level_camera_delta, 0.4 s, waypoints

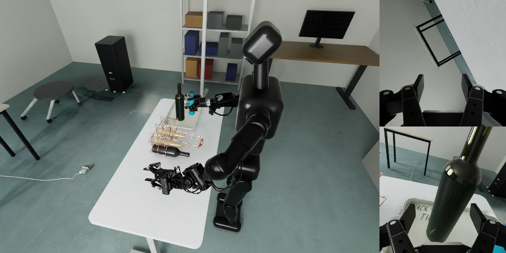R -26 839 1272, -91 27 30, 24 -25 94, 82. L -235 884 659, -89 30 34, 9 86 -51, 57. Camera 1020, 0 64 77, 100 0 0

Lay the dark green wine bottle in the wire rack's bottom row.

R507511514472522508505 L500500500500500500499
